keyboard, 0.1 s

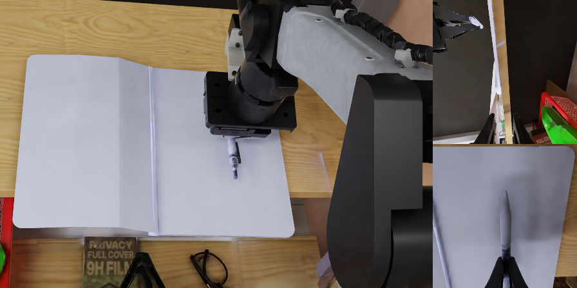R 155 639 458, -2 98 20, 100 0 8, 9. L 58 682 287, -3 9 100, -6 99 -9, 22. Camera 683, 17 81 55, 98 -21 0

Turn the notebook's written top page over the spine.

R> f2 x6 L> x1
